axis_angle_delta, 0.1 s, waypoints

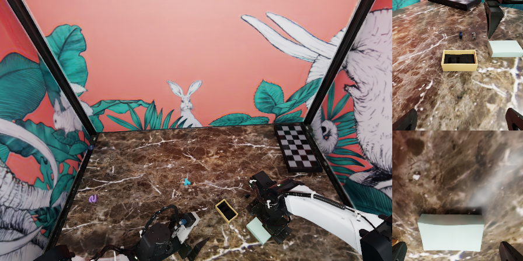R 211 -199 47, 0 0 -100, -82 -57 -1, 96. L 204 35 74, 52 -75 -41, -82 -57 0, 94. Camera -43 24 804, 70 0 -72, -4 -100 -3

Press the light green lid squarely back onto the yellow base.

right position: 0.2 0.2 -2.3; rotation: 0.07 0.70 0.71 0.8; gripper: 9.6
left position: 0.1 -0.1 0.1; rotation: -0.45 0.37 0.81 0.3; gripper: 9.4
